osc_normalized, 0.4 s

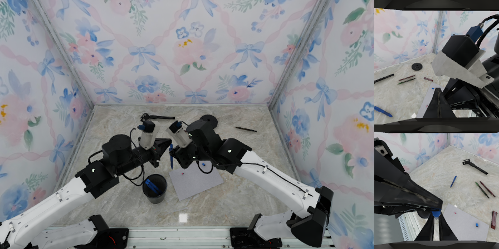R 228 22 289, 34 70 -63, 79 -58 -22, 9. L 244 36 335, 60 -77 -21, -74 -64 21, 0. Camera -126 -18 888, 63 -1 -78, -1 -100 1

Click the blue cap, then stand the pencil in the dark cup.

[0.000, 0.000, 0.000, 0.000, 0.000, 0.000, 1.00, 0.000, 0.000, 0.000, 0.000, 0.000, 0.000, 1.00]
